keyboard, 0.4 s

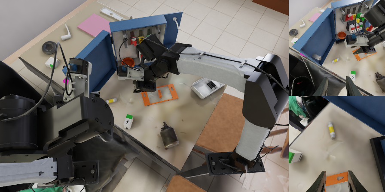R -23 593 355, -55 84 2, -5 -5 100, 38. L -130 399 213, 8 59 80, 99 2 -12, 32. Camera 693, 2 88 47, 100 -2 0

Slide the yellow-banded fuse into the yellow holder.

R> a29 f14 s1 k1 q6 l2
